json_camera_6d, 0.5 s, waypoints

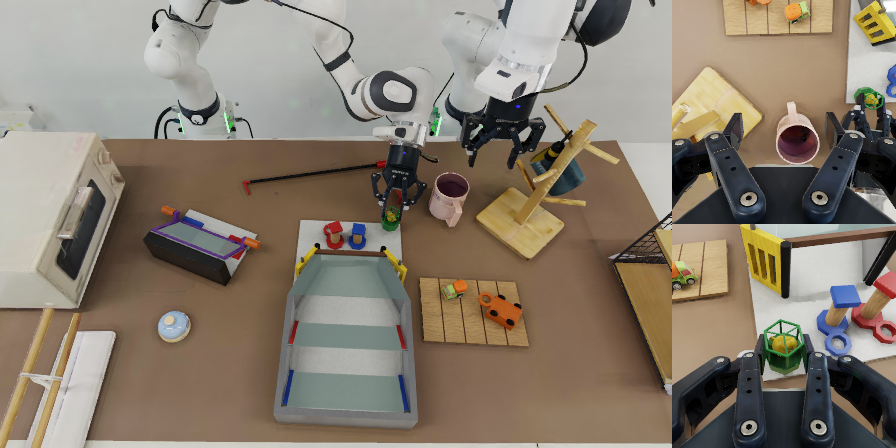R 134 -22 1027, -20 98 4, -97 -20 13, 36. L 304 -118 841, -2 72 70, -100 -6 3, 73. Camera 886, 1 -58 -82
{"right": {"position": [0.134, -0.022, 1.027], "rotation": [-0.130, 0.012, -0.991, -0.972, -0.200, 0.125], "gripper": 0.036}, "left": {"position": [0.304, -0.118, 0.841], "rotation": [-0.070, 0.695, -0.716, -0.997, -0.065, 0.034], "gripper": 0.073}}

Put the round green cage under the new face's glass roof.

{"right": {"position": [0.047, -0.059, 1.029], "rotation": [-0.143, 0.028, -0.989, -0.970, -0.203, 0.135], "gripper": 0.000}, "left": {"position": [0.303, -0.118, 0.841], "rotation": [-0.075, 0.698, -0.712, -0.997, -0.071, 0.034], "gripper": 0.072}}
